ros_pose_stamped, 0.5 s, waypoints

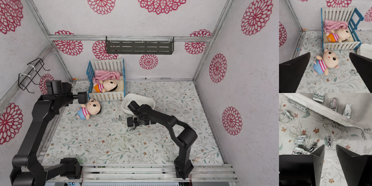R 283 -78 46, 22 3 -98, 12 -99 0, 25. L 348 303 287, 77 -1 -63, -1 -100 1, 86. Camera -126 -65 881, 63 0 -77, -1 -100 0
right_pose: {position: {x: 0.2832, y: -0.0779, z: 0.0459}, orientation: {x: -0.992, y: -0.059, z: -0.111, w: 0.008}}
right_gripper: {position: 0.0249}
left_pose: {position: {x: 0.3482, y: 0.3027, z: 0.2875}, orientation: {x: 0.904, y: -0.002, z: 0.428, w: 0.006}}
left_gripper: {position: 0.0860}

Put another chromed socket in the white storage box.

right_pose: {position: {x: 0.2902, y: -0.0762, z: 0.0148}, orientation: {x: -0.992, y: -0.062, z: -0.112, w: 0.007}}
right_gripper: {position: 0.0253}
left_pose: {position: {x: 0.3482, y: 0.3025, z: 0.2877}, orientation: {x: 0.903, y: -0.003, z: 0.429, w: 0.006}}
